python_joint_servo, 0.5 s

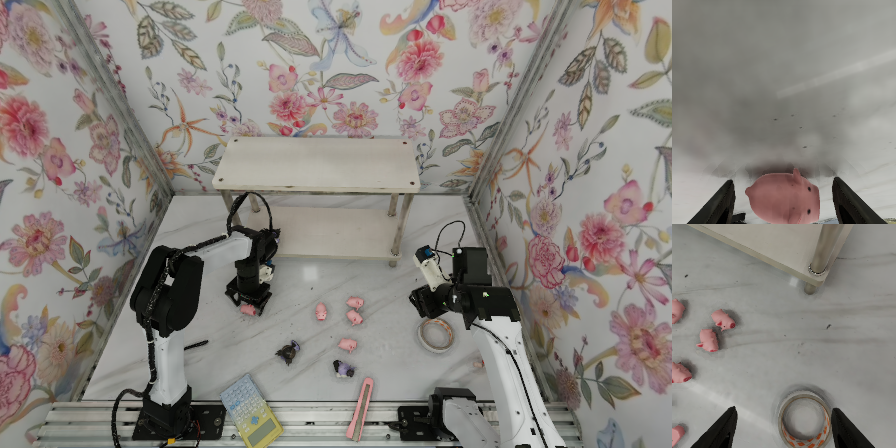R joints -2 56 53 -56 -15 -23, 245 -270 174, 51 23 -83, 42 -91 0, 66. L joints -23 118 82 -71 0 1, 281 192 18, -27 13 -95, -40 -91 -1, 70. Camera -125 -57 876, 64 0 -77, 0 -100 0
right.servo_j([-0.042, 0.979, 0.925, -0.972, -0.254, -0.408])
right.gripper.move(0.066)
left.servo_j([-0.402, 2.066, 1.428, -1.244, -0.005, 0.020])
left.gripper.move(0.070)

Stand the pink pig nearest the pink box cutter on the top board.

left.servo_j([-0.408, 2.051, 1.417, -1.243, -0.021, 0.026])
left.gripper.move(0.052)
